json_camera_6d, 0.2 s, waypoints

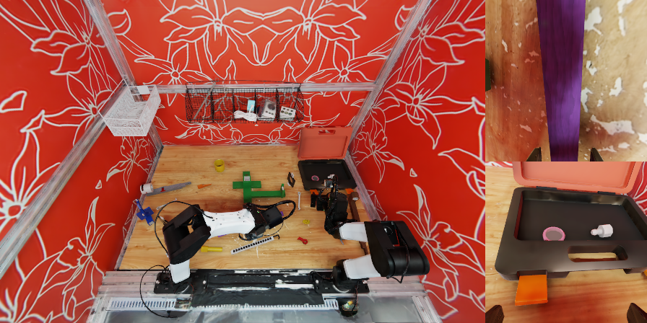R 391 156 935, 16 -38 91, 98 -3 -19, 96. L 27 282 868, -13 26 96, 27 94 -22, 38. Camera 881, -1 -65 -76
{"right": {"position": [0.391, 0.156, 0.935], "rotation": [-0.101, -0.924, -0.370, 0.982, -0.032, -0.189], "gripper": 0.096}, "left": {"position": [0.027, 0.282, 0.868], "rotation": [0.955, -0.229, 0.189, 0.268, 0.938, -0.219], "gripper": 0.038}}

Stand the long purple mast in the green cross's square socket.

{"right": {"position": [0.391, 0.156, 0.935], "rotation": [-0.101, -0.924, -0.370, 0.982, -0.032, -0.189], "gripper": 0.096}, "left": {"position": [0.019, 0.286, 0.882], "rotation": [0.952, -0.235, 0.199, 0.276, 0.937, -0.215], "gripper": 0.037}}
